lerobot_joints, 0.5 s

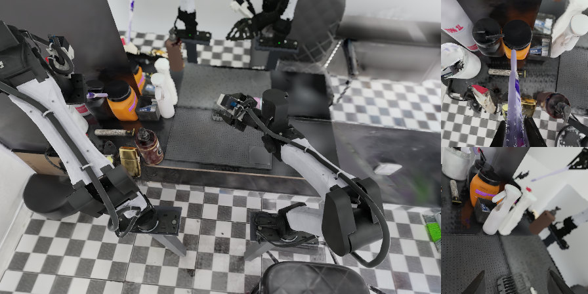R joints 23 70 42 12 -30 -41, 317 2 242, 55 80 -23, 77 -38 52, 53. L joints 41 79 110 -90 17 29, 233 373 354, 56 12 -82, 15 -99 -4, 15. Camera -166 -7 831, 49 1 -87, 6 -100 2
{"right_j1.pos": 23.0, "right_j2.pos": 70.0, "right_j3.pos": 41.6, "right_j4.pos": 12.0, "right_j5.pos": -30.5, "right_j6.pos": -40.5, "right_grip.pos": 57, "left_j1.pos": 41.4, "left_j2.pos": 79.0, "left_j3.pos": 110.2, "left_j4.pos": -90.2, "left_j5.pos": 17.2, "left_j6.pos": 29.3, "left_grip.pos": 16}

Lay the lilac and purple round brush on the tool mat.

{"right_j1.pos": 26.8, "right_j2.pos": 81.9, "right_j3.pos": 42.9, "right_j4.pos": 25.0, "right_j5.pos": -39.3, "right_j6.pos": -49.5, "right_grip.pos": 49, "left_j1.pos": 28.8, "left_j2.pos": 76.9, "left_j3.pos": 103.0, "left_j4.pos": -91.0, "left_j5.pos": 25.7, "left_j6.pos": 17.0, "left_grip.pos": 0}
